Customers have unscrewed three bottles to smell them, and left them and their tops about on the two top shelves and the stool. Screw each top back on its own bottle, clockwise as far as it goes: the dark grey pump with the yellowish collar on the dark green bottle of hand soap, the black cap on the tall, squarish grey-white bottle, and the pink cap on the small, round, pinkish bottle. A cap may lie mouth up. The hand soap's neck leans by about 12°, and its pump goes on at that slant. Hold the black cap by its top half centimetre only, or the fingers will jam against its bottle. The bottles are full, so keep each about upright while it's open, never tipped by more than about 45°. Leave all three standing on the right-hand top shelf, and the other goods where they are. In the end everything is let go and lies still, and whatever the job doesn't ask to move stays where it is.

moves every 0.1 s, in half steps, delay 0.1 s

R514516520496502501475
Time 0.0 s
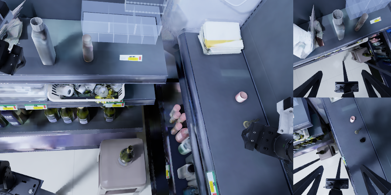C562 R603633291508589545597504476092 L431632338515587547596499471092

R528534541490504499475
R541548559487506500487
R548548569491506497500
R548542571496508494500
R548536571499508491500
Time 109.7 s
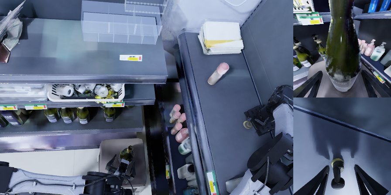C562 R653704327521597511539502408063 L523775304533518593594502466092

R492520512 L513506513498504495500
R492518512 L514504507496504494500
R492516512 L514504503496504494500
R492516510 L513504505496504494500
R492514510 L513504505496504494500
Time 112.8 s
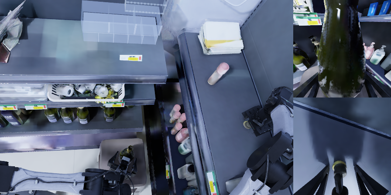C562 R652707328520597513540504408063 L525776308535513593594499465092

R500498500500500500460 L500500500500500500460
R500498500500500500460 L500500500500500500460
R500498500500500500460 L500500500500500500460
R501498498498500499470 L500500500500500500460
R501498498498500499471 L500500500500500500460
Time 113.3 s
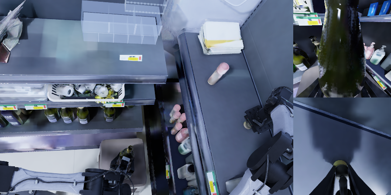C562 R652707328520597513540504408030 L525776308535513593594499465066

R501498498500500500471 L501500498500500500460
R482474496497496501490 L500488500
R465450497495490502490 L500478500
R457436496495488502490 L500472500
R436432495493478502490 L507460498
R422428494495472502490 L517450499
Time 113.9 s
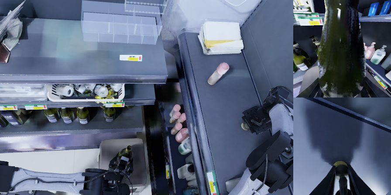C562 R648707327516598509542501409030 L523776308534514593594500465066

R410430490493466502490 L528440499
R430446489495474502490 L534442499
R431454485495472502490 L547428499499502491490
R427460477494470504490 L558416499499502489490
R412456472492466504490 L566404499499502485490
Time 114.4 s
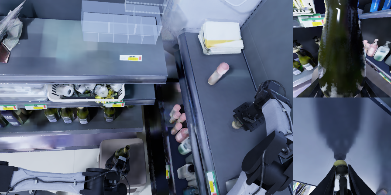C562 R635701326513599506555498417030 L519775308534517593593507464066

R431452485497472503490 L568406500500502481490
R428448488501470503490 L576404501501502479490
R428448482501468503490 L575406502501502479490
R415450471500464506490 L577404503500502481490
R433450486502470505490 L571408503500502481490
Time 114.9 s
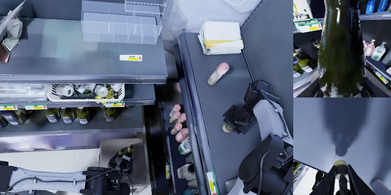C562 R621698321510599503568495427030 L523771307537518591592508462066

R429450484504470506490 L578408506500502481490
R426452477504470508490 L582408507499504478490
R412452466502466511490 L587406506498504480490
R429454478505472510490 L582408507499502478490
R427452477506470513490 L589402505500504477490
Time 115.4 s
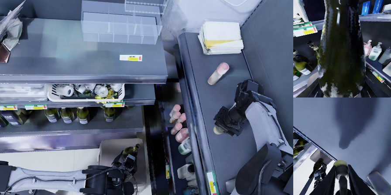C562 R608693318507600504580497440030 L528768307539520590590509458066

R424454470506470515490 L595396505500504477490
R410454461505466516490 L601392507500506475490
R429458472504472514490 L595392507501504473490
R453464482505480510490 L587396506501502471490
R448468478505480510490 L588392507501502473490
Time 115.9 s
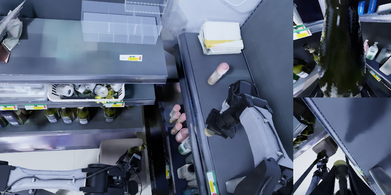C562 R596687314500600506588503453030 L533765307542522588588511455066

R429464467504474512490 L595388507501504473490
R436462472504476512490 L593388506501504471490
R455464483505482510490 L588388507500502468490
R450466479505480510490 L593384506500502468490
R457474479503482510490 L587386506500502468490
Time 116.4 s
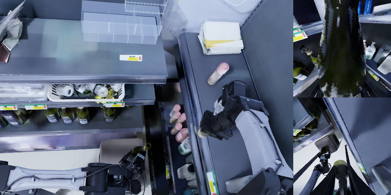C562 R589685311496600507592507462030 L537764307545523587587513452066

R434466469507476511490 L595380507502504469490
R447468476508480509490 L590380508502504469490
R460472480506484508490 L584382508501502466490
R452470479506482508490 L590376508501504466490
R460476480504484508490 L587380506501502466490
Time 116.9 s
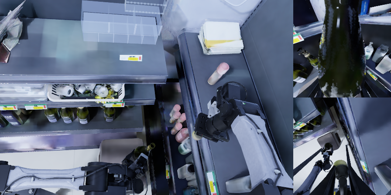C562 R582683309492599508595510470030 L540762307547524585585514449066

R464476481504486508490 L584382508501502466490
R451470475506480508490 L593374506501504466490
R459474478506484508490 L588376507501502466490
R463474479504486508490 L586376508501502466490
R477478486504490506490 L582378509502500465490
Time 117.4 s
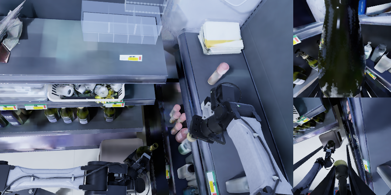C562 R576681307490599509597511477030 L542762307548525584584515447066

R486482487502492505490 L578380508502500465490
R483482488502492505490 L576382507502498465490
R483482488506450500490 L595368507502506465490
R485484489506450500490 L593372506501506466490
R489488490508418494490 L598372504501512471490
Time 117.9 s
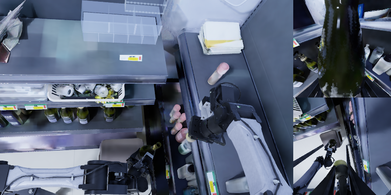C562 R575680306489599509598512485029 L547757307550523583583513446066

R491490490510392491490 L595384501503516480490
R491490490511366487490 L596394497503522486490
R490488492510396491490 L579408497502518488490
R490488492510398491490 L579404497503518486490
R492488493509402492490 L579400497503518484490
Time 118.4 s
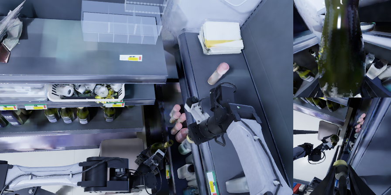C562 R574680307491599507590505543029 L557749308557522579579512440066

R492488491509402492490 L584396497502518482490
R492488491506426494490 L575398496501514477490
R492488493506436496490 L573394497502514475490
R492488493506442496490 L571394497502512475490
R492488493505446498490 L568394498502512475490
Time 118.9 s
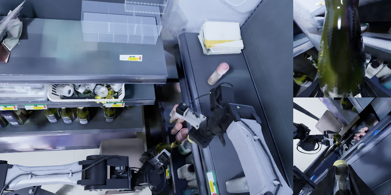C562 R574680307493600506562500579029 L562747308562523575574514435066

R492488493505450498490 L568390498503512473490
R492488491505454498490 L566388497503510473490
R492488491505456498490 L566388497501510473490
R492488491505458498490 L568386498501510471490
R492490491504466499490 L566386499501510471490
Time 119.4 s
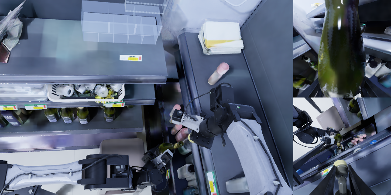C562 R574679308494600506538497592029 L565747308564524573571516432066

R492490491502476501490 L561388500501508471490
R492490493502486501490 L555392500501506471490
R492490493501492503490 L551394498501506471490
R492490493501494503490 L551392498501506471490
R492490493501494503490 L551392498500506470490
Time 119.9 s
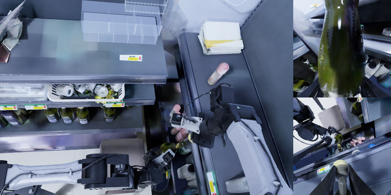C562 R574679308495600506529496596029 L566746308566524572570516430066

R492490493 L549398498500504470490
R494492494 L540414499500502475490
R495496496 L526444498500502481490
R496500499 L507478498499502489490
L494508498
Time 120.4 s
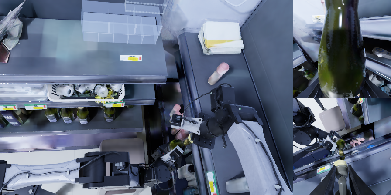C562 R573678307494600507526495596029 L574731308569515570570507429066

L491522497
L490522499
L490522499
L490522499
L490522499
L490522499
L490522499
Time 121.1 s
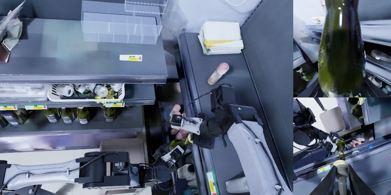C562 R573678307493600506526495596029 L574730308570513570570506429066

L492520499
L494516500
L494514500
L496514501
L496514501
L496512501
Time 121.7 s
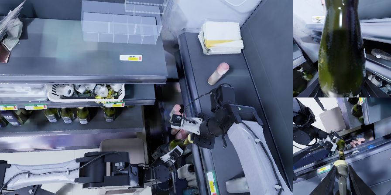C562 R573678307493600506526495596029 L574731308570514570570506429066

L496512499
L498512499
L497512501
L497510501
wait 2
L502494501
L502494501
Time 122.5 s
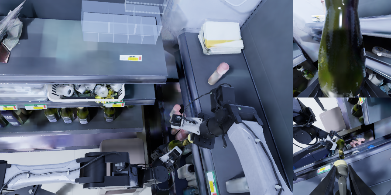C562 R573678307493600506526495596029 L573733308570515570570507429066

L502494501
L502494501
L502494501
L502494501
L502496501
L502496501
R501516503501502503490 L502496501
R501532504501506504490 L502496501
R500546506502508505490 L503496499
R500552513504510506490 L503496499
R502544518506510506490 L503496499
R504538520507508504490 L503496499
R506532519507508504490 L503496499
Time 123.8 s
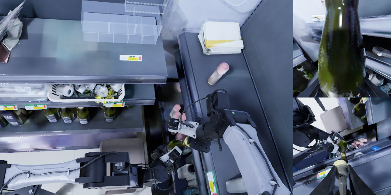C562 R572685305492600505527497596029 L573733308570515570570507429066

R509530518505508504490 L503496499
R510530514503508503490 L503496499
R510530514504508501490 L503496499
R511534512504508501490 L502496501
R511536512504508501490 L503496499
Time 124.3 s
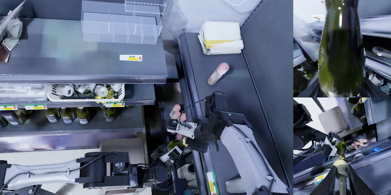C562 R572689307491599507528496596029 L573733308570515570570507429066

R511536510502508501490
R511534510501508503490 L502496501
R512534508501508503490 L502494501
R512538502497508501490 L502492501
R509540499497506503490 L504488499
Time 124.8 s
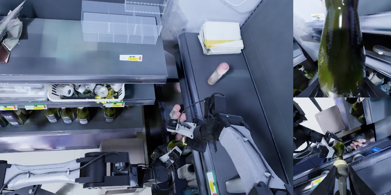C562 R573693308491599510529493595029 L573734308569517570570508429066

R507538498497506503490 L504486499500500494490
R506536496495506502490 L504482499501500492490
R504532495495504502490 L506480500501500492490
R504530495495504502490 L507478498503500492490
R503530492495504502490 L507478498503500492490
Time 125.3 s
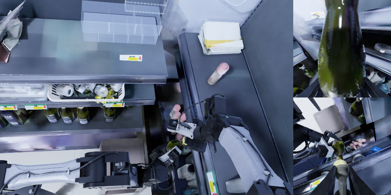C562 R574694309491599510530493595029 L572735308569518570570509429066

R503530492495504502490 L507478498503500492490
R501528490493504502490 L506478500503500492490
R498522493494502504490 L506482500503500492490
R498506495 L502490501
R498506495 L502490501
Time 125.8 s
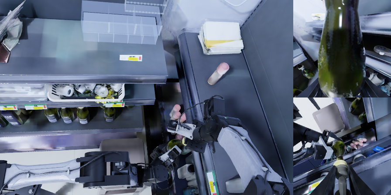C562 R574697309492599510531493595029 L572734308569516570570507429066

R498506495 L504490501
R498506495 L502490501
R498506495 L502490501
R498504495 L504490501
R498504495 L504488501
R496504494 L504488501
R496504494 L504488501
R496504494 L504488501
R498504495 L504488501
R498504495 L504488501
R498506495 L504488501
R497508497 L504488499
R497508497499516502490 L504488499
R497508497503534503490 L504488501
R498506499505546504490 L504486501500498494490
